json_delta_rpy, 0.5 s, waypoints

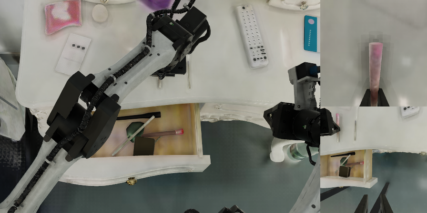R 237 -320 177, 47 25 -85, 0 -96 -28, 16. L 417 -109 17, 22 1 -98, 0 -100 -1, 9. Camera -4 4 895, 34 -12 -93, -3 -99 11

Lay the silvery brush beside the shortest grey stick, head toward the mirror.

{"right": {"position": {"x": 11.1, "y": 47.6, "z": -57.4}, "rotation": {"roll": -2.2, "pitch": 1.5, "yaw": -19.6}, "grip": 0.35}, "left": {"position": {"x": -0.2, "y": 1.6, "z": -4.8}, "rotation": {"roll": 0.3, "pitch": -0.1, "yaw": -0.1}, "grip": 0.24}}
